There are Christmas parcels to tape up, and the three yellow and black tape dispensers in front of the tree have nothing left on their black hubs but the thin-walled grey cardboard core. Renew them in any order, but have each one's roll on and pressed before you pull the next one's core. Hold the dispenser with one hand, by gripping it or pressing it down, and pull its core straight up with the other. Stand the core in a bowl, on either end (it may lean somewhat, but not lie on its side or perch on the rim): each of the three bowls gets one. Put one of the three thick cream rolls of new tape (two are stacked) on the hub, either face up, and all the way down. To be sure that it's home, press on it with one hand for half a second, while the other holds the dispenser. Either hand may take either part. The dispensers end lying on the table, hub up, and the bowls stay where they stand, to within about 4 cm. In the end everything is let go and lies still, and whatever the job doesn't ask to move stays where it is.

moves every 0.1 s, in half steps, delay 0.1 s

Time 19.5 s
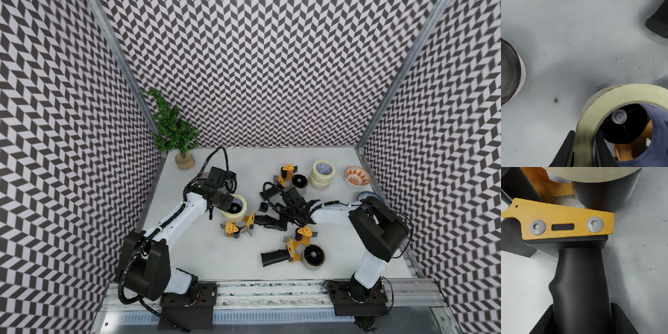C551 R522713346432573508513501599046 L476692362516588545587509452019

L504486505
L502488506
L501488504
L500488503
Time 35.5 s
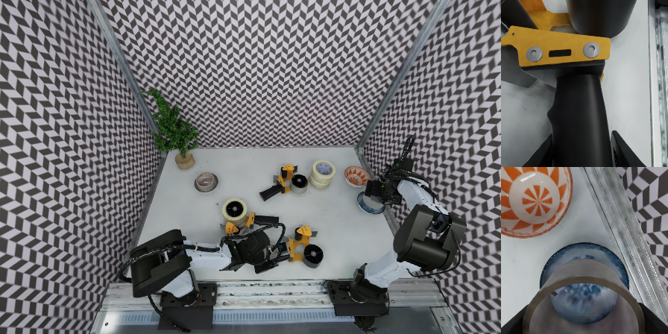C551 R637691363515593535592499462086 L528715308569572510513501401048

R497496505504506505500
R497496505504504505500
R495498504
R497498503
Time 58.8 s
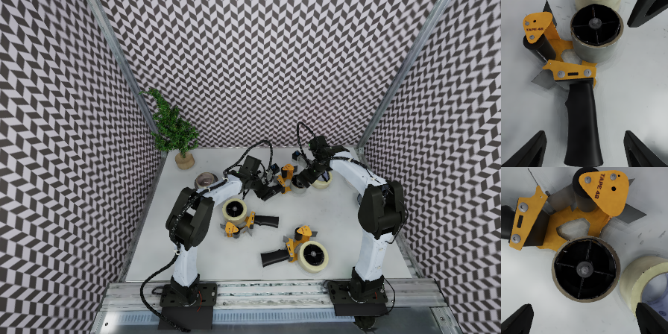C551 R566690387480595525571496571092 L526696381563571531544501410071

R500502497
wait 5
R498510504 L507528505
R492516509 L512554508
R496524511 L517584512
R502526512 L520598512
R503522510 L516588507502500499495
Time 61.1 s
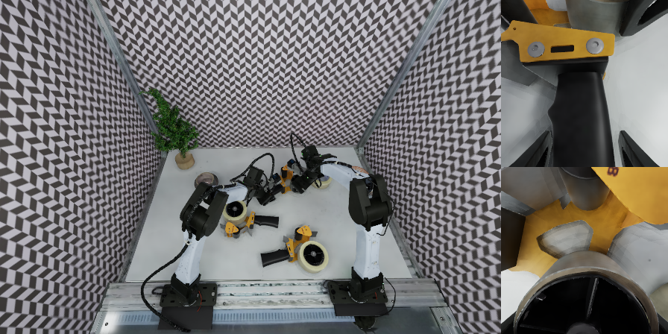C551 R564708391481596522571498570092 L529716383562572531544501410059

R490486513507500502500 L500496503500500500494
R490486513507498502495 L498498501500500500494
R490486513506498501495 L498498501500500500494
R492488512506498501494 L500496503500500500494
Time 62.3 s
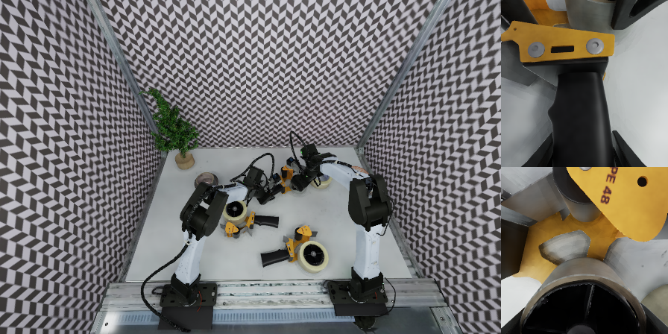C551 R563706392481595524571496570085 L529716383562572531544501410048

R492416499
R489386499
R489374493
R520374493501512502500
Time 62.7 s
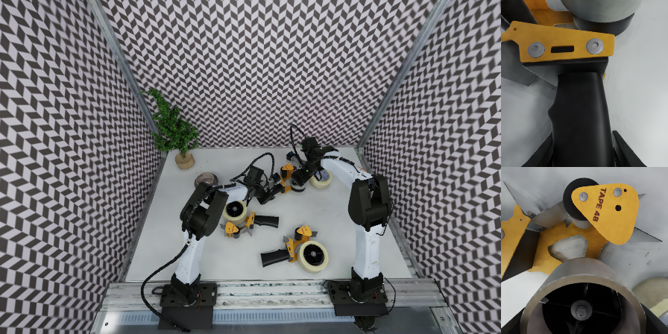C551 R562696394480595525571496571085 L529716384562572532545501411048

R553382495501524502500
R611428486496544501500
R656460487494560502500
R683482491497570503500
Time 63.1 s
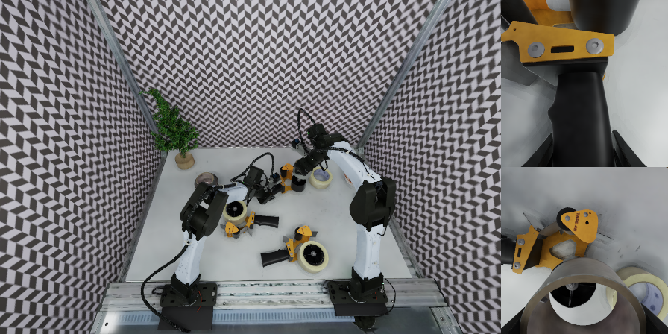C551 R567681397481593530578496563085 L529716384562572532545501411048

R684492495500574503500
R672500500504572505500
R667500507507572505500
R664504509509572505500
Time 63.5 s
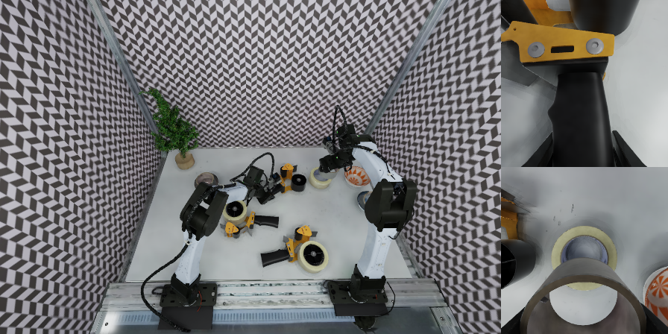C551 R596683397493594532596498529085 L529716384562572532545501411048

R664506512511572504500
R655518511508568504500
R643530509505562503500
R609538508503548503500
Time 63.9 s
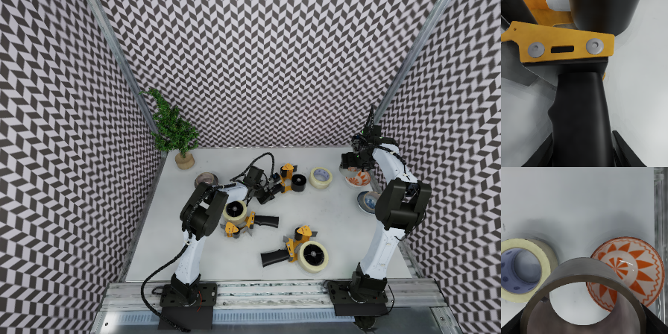C551 R623685398504592538599500490085 L529716384562572532545501411048

R581530510503538503500
R546510508503524500500
R523496509504514499500
R509494505504508499500
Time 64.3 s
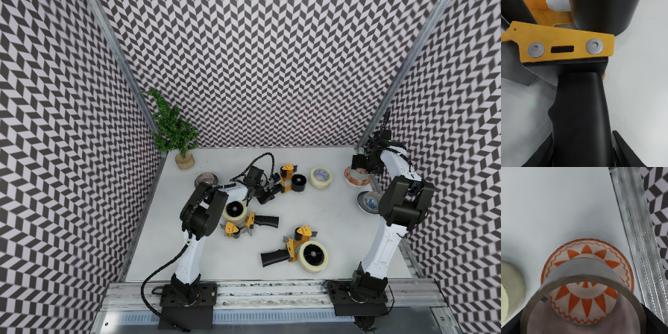C551 R632689399509593537597501475085 L529716384562572532545501410048

R510496502
R508498501
R509498498
R506500498
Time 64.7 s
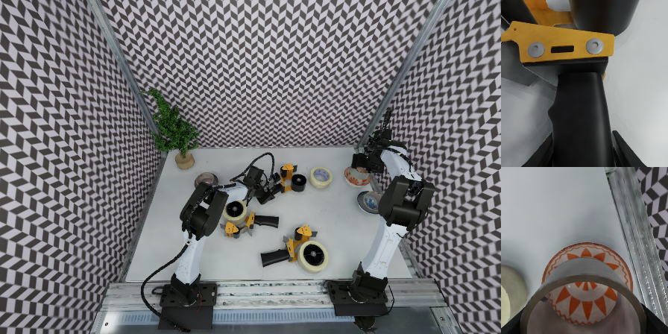C551 R633689400509592538597501474085 L529716384562572532545501410048

R506500498
hold
hold
hold
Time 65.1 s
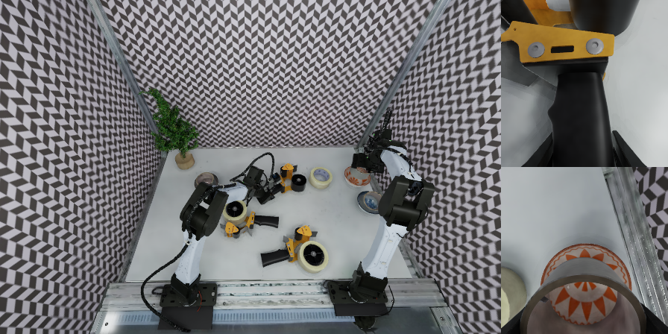C551 R633689400510592538596501473085 L529716384562572532545501410048

R503528497
R509556498
R507574496
R507570502
R508544509
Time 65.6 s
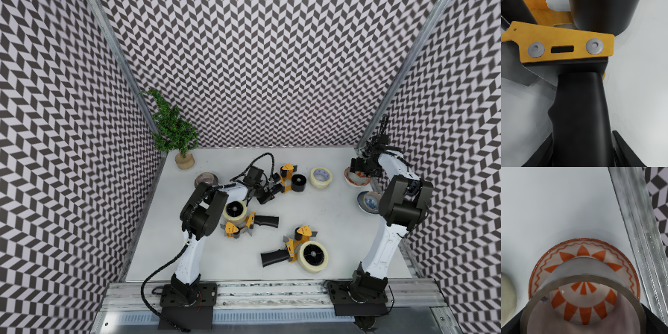C551 R633697398509593536596501473085 L529716384562572532545501410048

R506524511
R505514509
R503512503
R502514499497498500514
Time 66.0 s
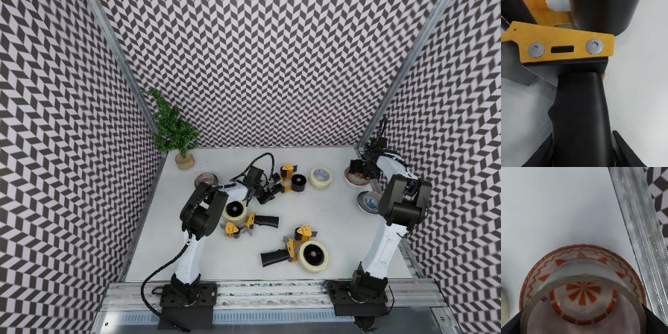C551 R634699400510592539596501473085 L529716384562572532545501410048

R502516496496498501511
R501516494496498501507
R501514494
R499508496
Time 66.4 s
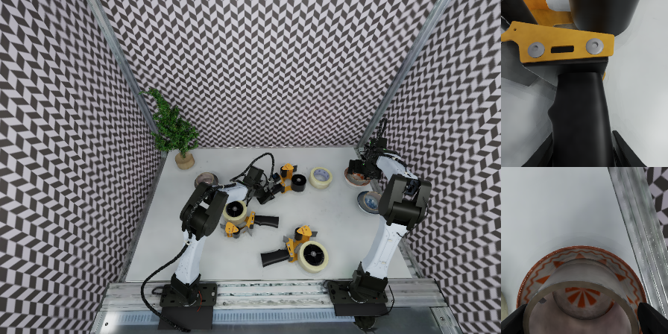C551 R634700400510592539596501473095 L529716384562572532545501410048

R497504497
R497462497
R497422497
R470384502503498500500
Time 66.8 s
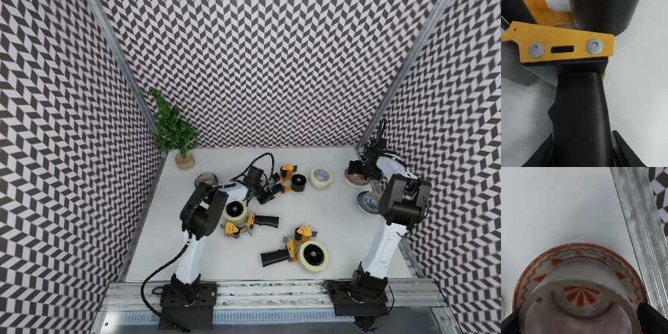C551 R634700399510592537596500473095 L529716384562572532544501410048

R444362505507496499500
R391412497507494499495
R346448496510492499495
R341492497514492498494
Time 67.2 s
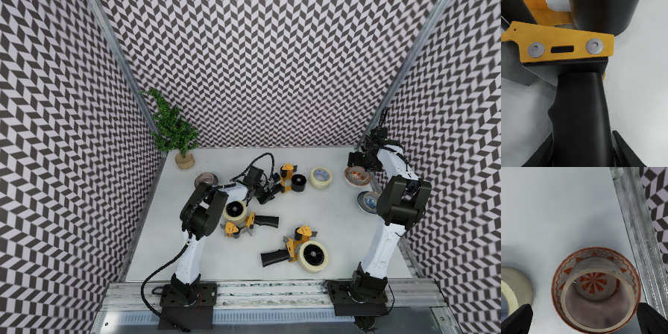C551 R626688401509592539597500477092 L529716384562572532544501410048

R365520506519496497494
R419522515522504498494
R457508523523508496494
R486474530524510498494
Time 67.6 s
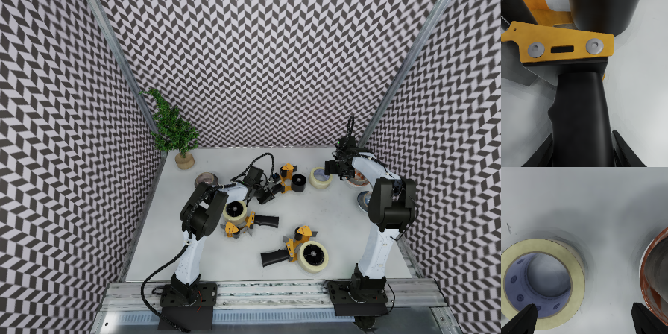C551 R602699398506592538599500485083 L529716384562572532544501410048

R497460528522510498494
R499456521518508500494
R499460514514506498494
R498462510513504500494
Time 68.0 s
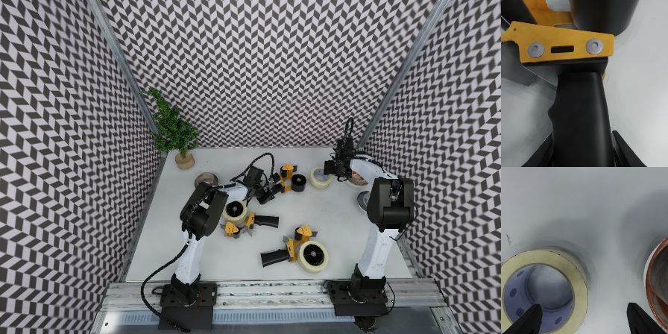C551 R603699401508590543598500482074 L529716384562572532544501410048

R496462508512504498494
R497464505510502499494
R495470504508502501494
R497482503506502501494
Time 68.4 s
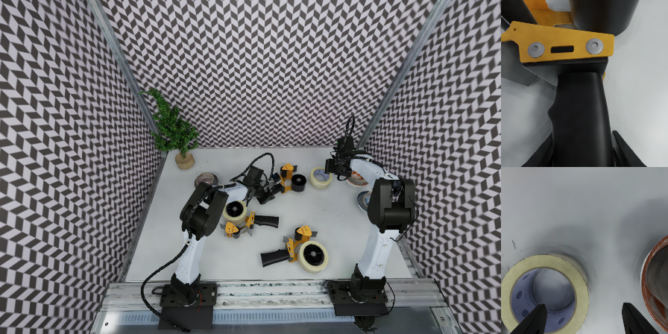C551 R602696401509588546598500481067 L529716384562572532544501410048

R500496500500500500494
R499506498497500500494
R499506498497500500494
R500506497497500500494
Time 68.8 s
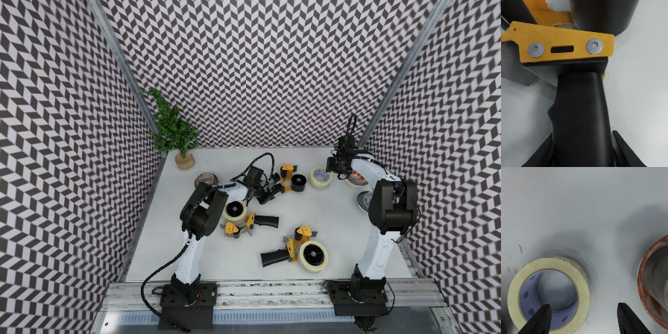C551 R602694402509587548598501480057 L529716384562572532544501410048

R500506497497500500494
R500506497497500500494
R500506497497500500494
R500506500497500500495
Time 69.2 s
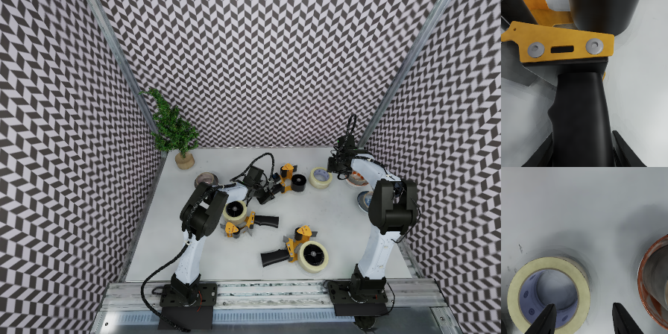C551 R602694402509588548598501480050 L529716384562572532544501410048

R500504500
hold
hold
R500502503
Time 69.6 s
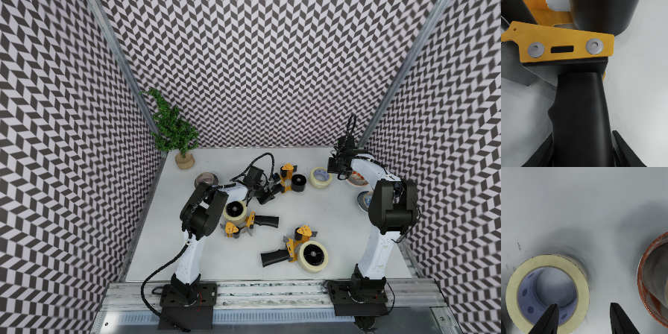C551 R602694401509588546598500480047 L529716384562572532544501410048

R501502504
R501502504
R500502503
R498506501
R500508500
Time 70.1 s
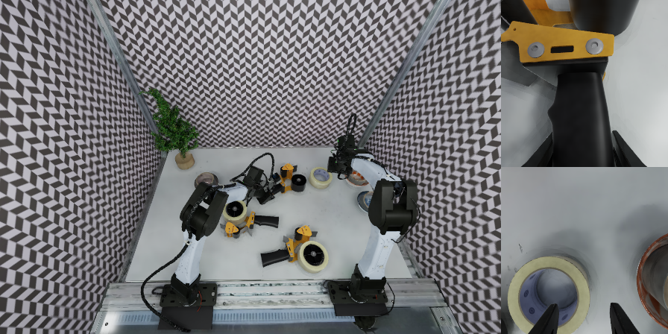C551 R602694401509588547598500480047 L529716384562572532544501410048

R500506500
hold
hold
hold
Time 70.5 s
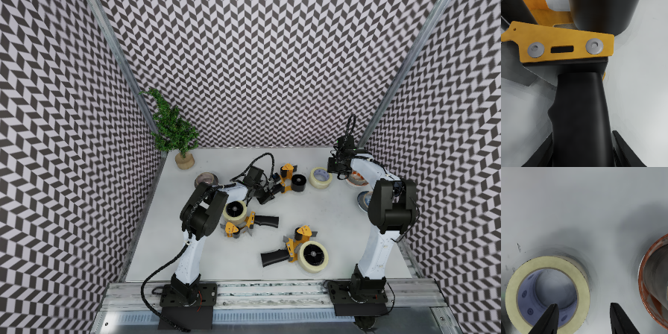C551 R602695401509588546598500480047 L529716384562572532544501410048

R500520497 L500500500500500500490
R499540493
R501564492
R501576492
R500566500
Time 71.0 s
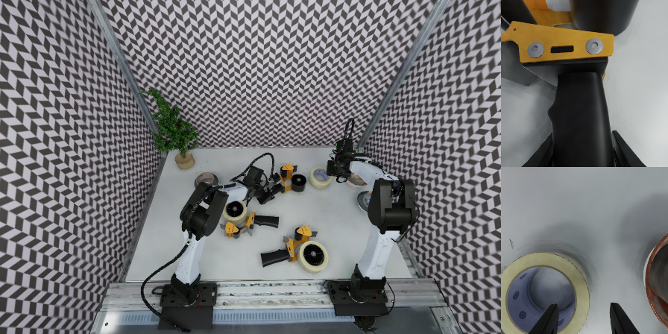C551 R602702400509589545598500480047 L529716384562572532544501410048

R499554506
R501532507
R499516506
R500508503
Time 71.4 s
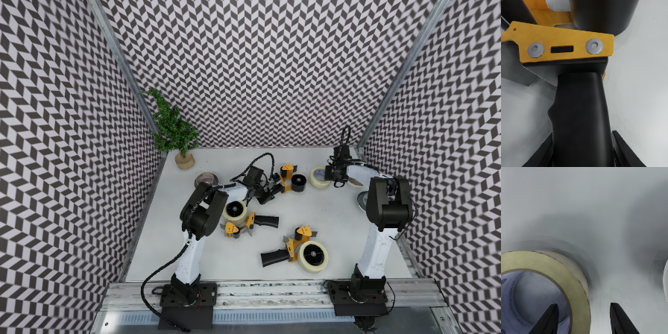C551 R602708400509588546598500480047 L529716384562572532544501410048

R500508497
R501510494
R499510493
R501508494
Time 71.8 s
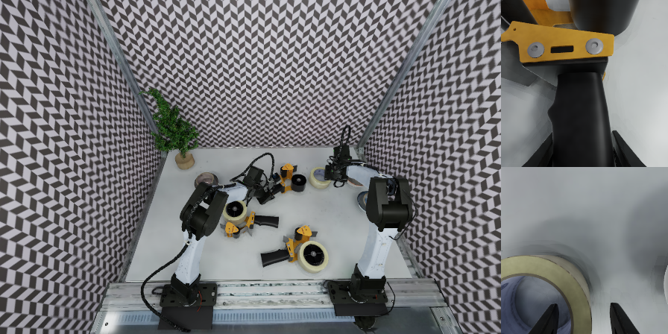C551 R602708401509588547598500480047 L529716384562572532544501410048

R500504497
R500500500501498502460
R500500500500498500460
R502500499500500500474
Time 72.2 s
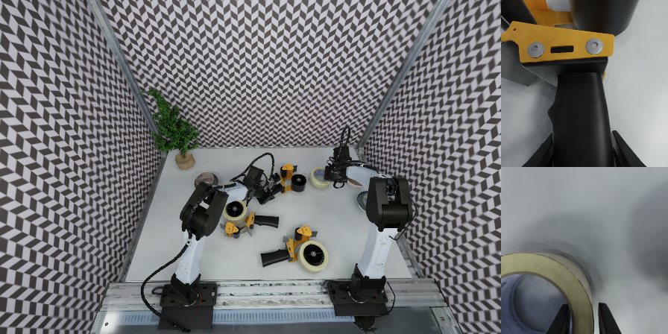C551 R602709401509588547598501480022 L529716384562572532544501410048

R502502496498500501483
R501502494498500501483
R501502494498500501483
R499474496
R499446496
R495402497498496501490
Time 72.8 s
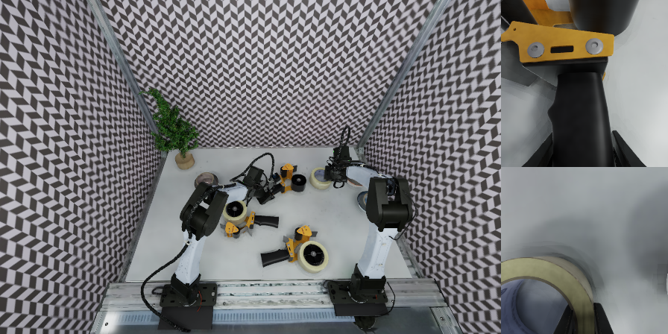C551 R602708400509588547598500480018 L529716384562572532544501410048

R490362501502494499490
R461326506506476498490
R435304507512460498490
R398322496510438497490
